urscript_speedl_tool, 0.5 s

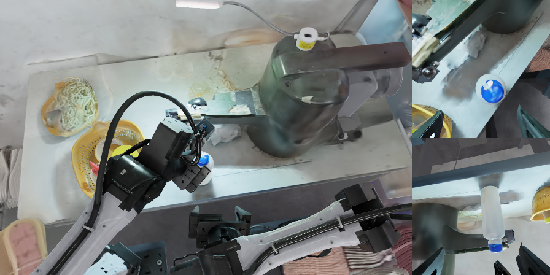R 32 709 111, -6 73 68, -100 -8 -1, 86. L -32 671 228, 34 83 43, 72 6 -69, 83. Camera 874, 1 92 38, 100 -1 0

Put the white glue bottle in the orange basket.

speedl(in_tool([0.000, 0.000, 0.000, 0.00, 0.00, 0.00]), a=5) # right
rq_move(17) # right
speedl(in_tool([0.014, 0.023, 0.018, -0.05, -0.04, 0.00]), a=5) # left
rq_move(22) # left
